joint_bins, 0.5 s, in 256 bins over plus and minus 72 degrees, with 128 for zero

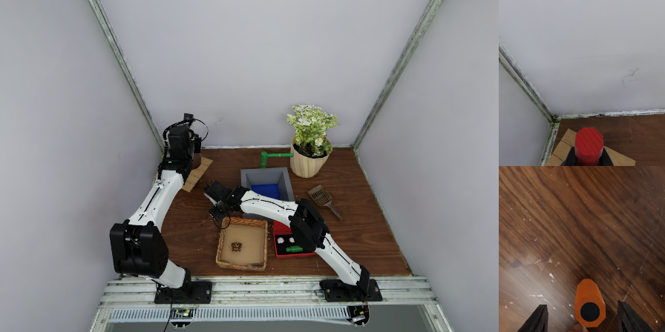R joints 60 140 122 -44 6 12, 305 198 65, 31 35 -88, 73 -69 -2, 61. L joints -4 89 78 -5 -13 12, 499 304 347, 96 15 -25, 8 -96 -27, 17. Camera -121 62 873, 65 0 -76, -1 -100 -1

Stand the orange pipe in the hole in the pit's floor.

128 129 129 128 128 128 166 128 128 128 128 128 128 0
